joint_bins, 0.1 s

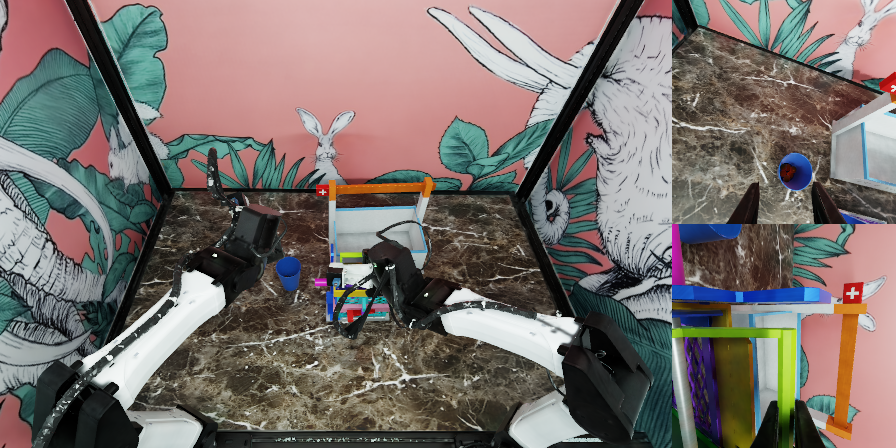R joints 47 87 56 -1 24 -66, 351 -33 199, 83 28 -49, 51 1 86, 10. L joints -27 74 63 -32 -26 -37, 358 201 245, 78 8 -62, 26 -94 21, 35. Camera -136 48 887, 64 -1 -76, 0 -100 1

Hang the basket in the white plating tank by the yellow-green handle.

132 127 116 152 135 120 0 128 128 128 128 128 128 98
